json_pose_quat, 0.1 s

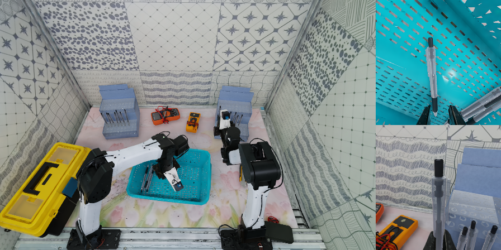R 526 -233 160, 98 17 0, 17 -98 5, 8. L 245 26 71, -4 4 -100, -56 83 6, 22. Camera -115 -67 888, 63 0 -78, 0 -100 1
{"right": {"position": [0.526, -0.233, 0.160], "rotation": [0.042, -0.704, -0.081, -0.704], "gripper": 0.008}, "left": {"position": [0.245, 0.026, 0.071], "rotation": [0.012, 0.292, -0.956, -0.026], "gripper": 0.022}}

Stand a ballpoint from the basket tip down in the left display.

{"right": {"position": [0.550, -0.230, 0.163], "rotation": [0.035, -0.692, -0.081, -0.716], "gripper": 0.000}, "left": {"position": [0.251, 0.022, 0.048], "rotation": [-0.001, 0.306, -0.952, -0.008]}}
